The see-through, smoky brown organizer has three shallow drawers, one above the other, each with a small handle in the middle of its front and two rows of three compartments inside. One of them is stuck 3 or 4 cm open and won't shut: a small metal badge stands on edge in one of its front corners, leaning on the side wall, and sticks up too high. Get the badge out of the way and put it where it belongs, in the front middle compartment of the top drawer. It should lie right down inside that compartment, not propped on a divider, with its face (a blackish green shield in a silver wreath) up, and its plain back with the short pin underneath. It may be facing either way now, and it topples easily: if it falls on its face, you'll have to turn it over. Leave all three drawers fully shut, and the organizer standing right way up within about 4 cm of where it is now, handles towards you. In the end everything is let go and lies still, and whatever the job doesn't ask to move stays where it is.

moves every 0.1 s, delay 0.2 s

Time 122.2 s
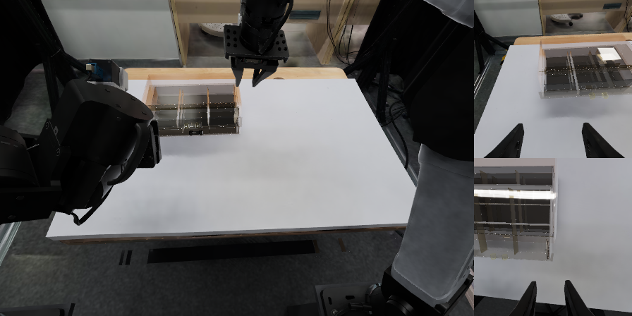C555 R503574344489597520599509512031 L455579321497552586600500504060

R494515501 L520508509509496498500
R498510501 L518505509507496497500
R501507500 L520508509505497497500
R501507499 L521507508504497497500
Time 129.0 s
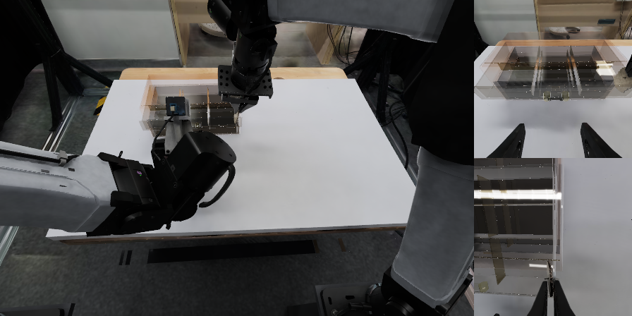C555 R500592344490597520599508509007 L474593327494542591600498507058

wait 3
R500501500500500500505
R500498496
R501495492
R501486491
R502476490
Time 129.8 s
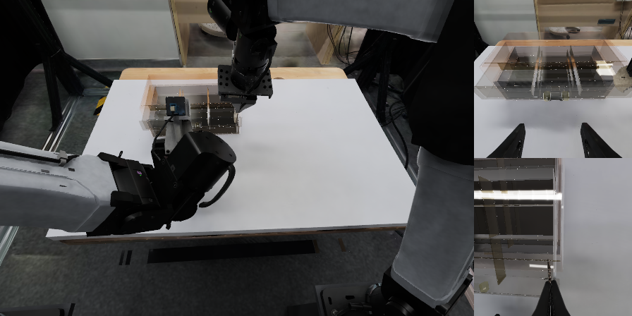C555 R500592344490597521599509509002 L474593327494542591600498507058

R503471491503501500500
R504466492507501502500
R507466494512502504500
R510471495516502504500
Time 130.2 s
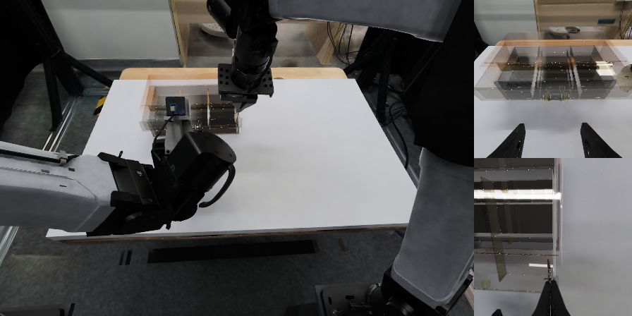C555 R500590343490597521599508509002 L474593327494542591600498507058

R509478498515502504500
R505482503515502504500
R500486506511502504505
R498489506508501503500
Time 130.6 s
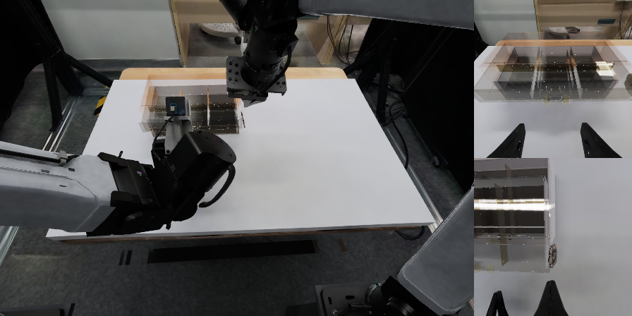C555 R504584340488594532599509509000 L474593327494542591600498507058

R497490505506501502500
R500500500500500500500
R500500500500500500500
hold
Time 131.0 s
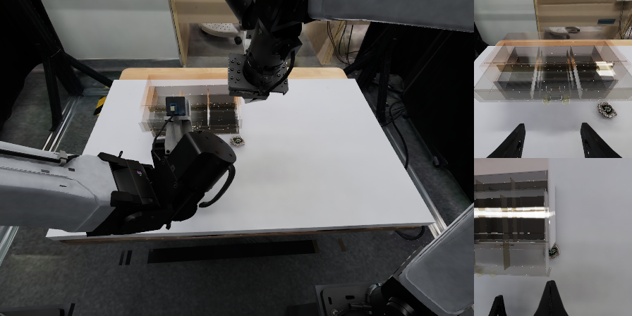C555 R504583342487592537599510509000 L474593327494542591600498507058

hold
R504504494504499500514
R507507489508498500513
R513511480514497499533
R513505479522495501524
R509504484528493502538
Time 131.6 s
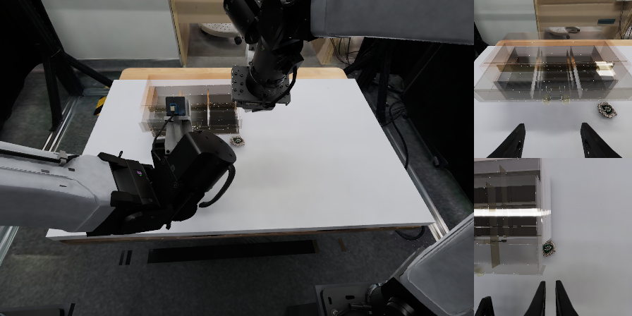C555 R507588338489592537599508509018 L474593327494542591600498507058

R506506492531493502525
R497513505532494502531
R492519513531494503518
R489512518527496503510
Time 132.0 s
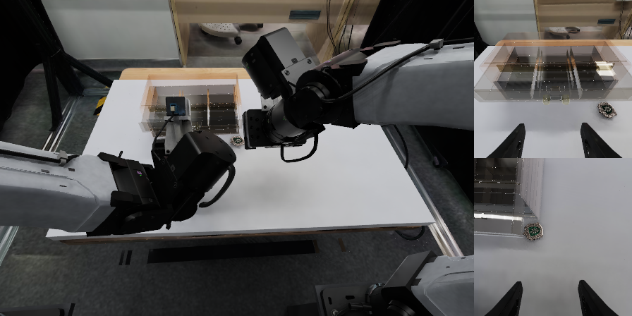C555 R513597326488584552598504517064 L474593327494542591600498507058

R485510524527496504517
R480512529528496504517
R483510525524496504509
R483505530518498504500
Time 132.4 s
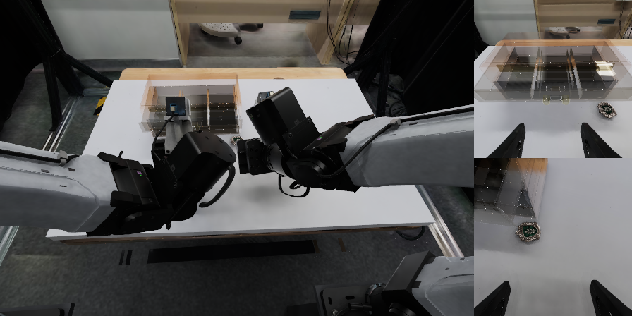C555 R513608327485573567597498523089 L474593327494542591600498507058

R481493538515499506500
R481491538512500506500
R484491536509500505500
R487491531507499504500
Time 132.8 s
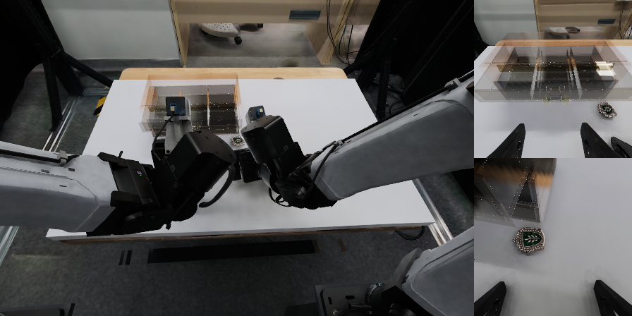C555 R510616332483565574596495526093 L474593327494542591600498507058

R488492527506499503500
R489495522504498503500
R490496516503498503500
R491495514503498503500
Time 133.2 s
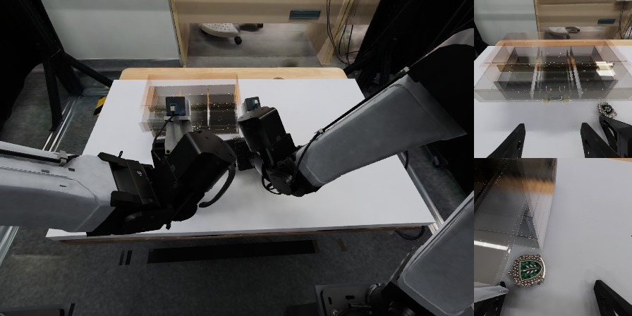C555 R507616340483561577597495525093 L474593327494542591600498507058

R491495514503498502500
R491495516503498502500
R491495517503499502500
R492495515502499502500
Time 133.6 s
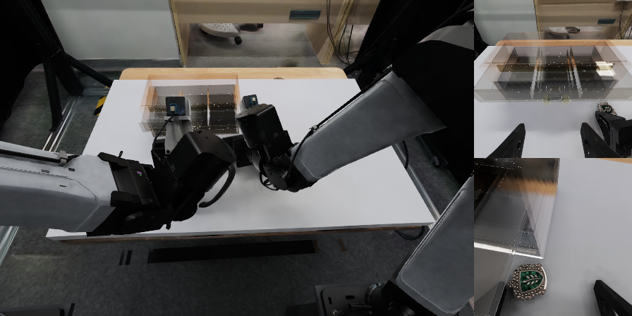C555 R506616343483561577597496525093 L474593327494542591600498507058

R493496511502499502500
R495496508502499502500
R496498506
R496498506
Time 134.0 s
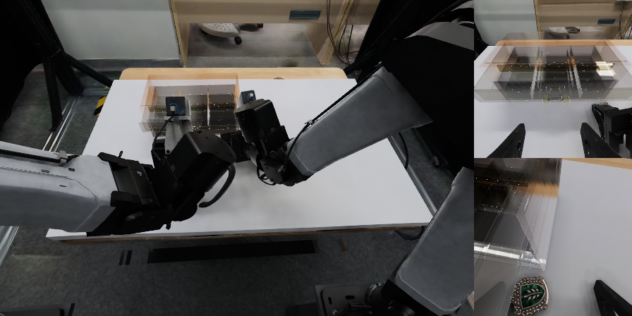C555 R505616345482560578597496525093 L474593327494542591600498507058

R496498506
R496497506
R496496505
R497496503
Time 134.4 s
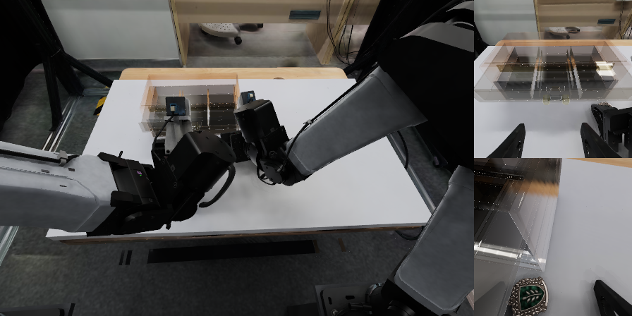C555 R505616346482560578597496525093 L474593327494542591600498507058

R498498501
hold
hold
hold
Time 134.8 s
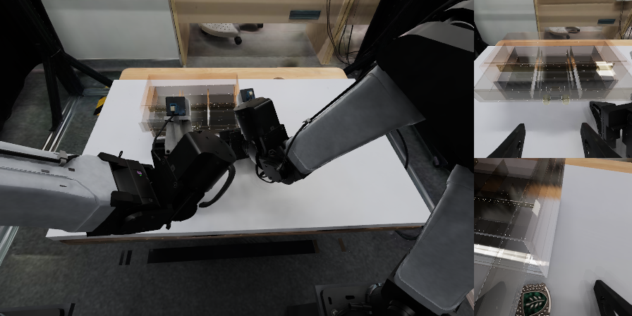C555 R504615347481559579597497526093 L474593327494542591600498507058

R507502500
R514504501
R525505502
R533505500
R536504499
R532500498
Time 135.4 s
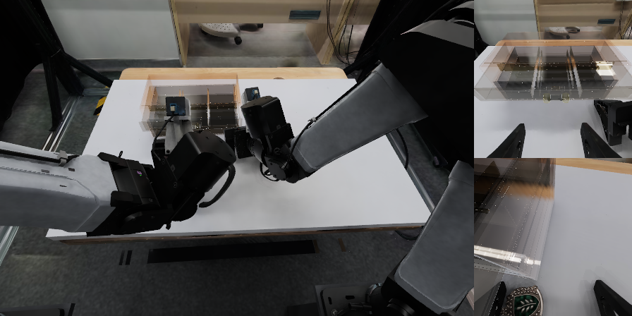C555 R509616348481559579597497525093 L474593327494542591600498507058

R522499496
R520499494499497499500
R517499494499497499500
R520499494
